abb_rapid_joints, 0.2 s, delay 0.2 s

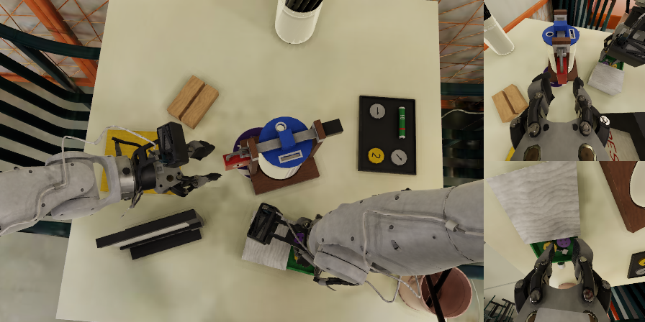R joints 32 -76 -71 -122 15 14 13, 265 -139 46, 6 17 -98, 94 -35 0, 34. L joints 15 -39 21 -98 33 -12 18, 389 49 136, 29 -89 -35, -95 -32 1, 39. Camera 215 -20 915, 23 2 -97, 7 -100 0
T_ROB_R: MoveAbsJ [31.9,-76.0,-70.5,-121.8,15.3,14.3,13.0], vmax, fine, tool0;
T_ROB_R: g_MoveTo 33.9;
T_ROB_L: MoveAbsJ [15.4,-38.5,21.3,-98.1,33.1,-11.6,18.0], vmax, fine, tool0;
T_ROB_L: g_MoveTo 38.5;

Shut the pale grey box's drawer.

T_ROB_R: MoveAbsJ [34.4,-75.6,-70.3,-123.5,15.9,13.7,13.9], vmax, fine, tool0;
T_ROB_R: g_MoveTo 33.4;
T_ROB_L: MoveAbsJ [12.1,-36.4,21.0,-101.7,31.8,-13.3,11.8], vmax, fine, tool0;
T_ROB_L: g_MoveTo 78.2;
